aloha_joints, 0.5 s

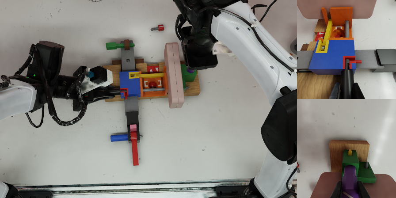R joints 26 111 97 -77 -1 109, 328 -148 125, 0 -1 -100, -99 -11 1, 21. L joints -20 101 41 3 53 52, 277 63 53, 5 -86 -50, -100 -5 0, 16. Camera 0 0 854, 31 -5 -95, -3 -100 4
[-0.342, 1.762, 0.719, 0.044, 0.925, 0.902, 0.18, 0.449, 1.939, 1.690, -1.340, -0.009, 1.901, 0.23]

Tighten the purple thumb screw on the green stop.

[-0.342, 1.762, 0.719, 0.044, 0.925, 0.902, 0.00, 0.450, 1.941, 1.689, -1.336, -0.010, 2.045, 0.00]
